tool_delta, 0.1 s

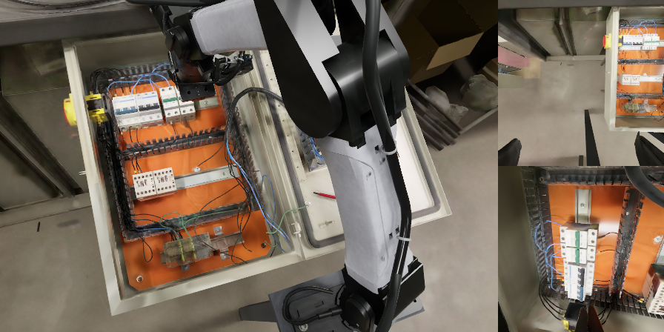R -34 597 437, -8 94 33, 30 34 -89, 0. L -328 231 128, -16 88 45, 96 2 29, 92. Camera 549, 13 91 40, 99 -15 0

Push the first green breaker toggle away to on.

R493486533503500503500
